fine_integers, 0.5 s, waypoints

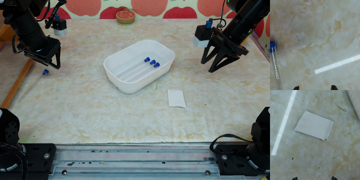R 236 -214 125, -14 44 -88, 95 30 0, 38. L 263 262 102, 21 -5 -98, -38 -92 -3, 36. Camera -198 2 483, 68 0 -74, 0 -100 0
23567,-21403,12491,-16055,-21964,-3944,3777,26327,26153,10209,30539,-6065,3376,3597

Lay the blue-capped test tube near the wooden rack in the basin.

23588,-21387,12500,-16053,-21965,-3946,3831,25926,33994,5905,31417,-4778,4153,3626
